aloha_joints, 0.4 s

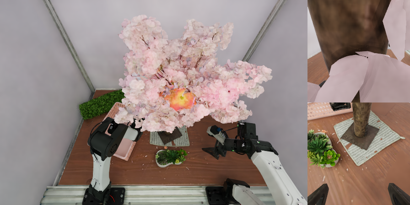R joints -11 56 39 -50 -45 -57, 220 -226 141, 41 64 -65, 84 -55 -2, 90. L joints -27 119 52 68 54 0, 357 -29 140, 15 -99 1, -99 -15 1, 90. Camera -50 59 797, 64 0 -77, -1 -100 0
[-0.474, 2.078, 0.899, 1.193, 0.942, -0.007, 0.99, -0.185, 0.976, 0.689, -0.874, -0.787, -1.000, 0.99]

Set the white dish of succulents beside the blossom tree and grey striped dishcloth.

[-0.216, 1.983, 0.621, 1.241, 1.134, -0.007, 1.00, -0.185, 0.976, 0.688, -0.874, -0.787, -1.000, 1.00]
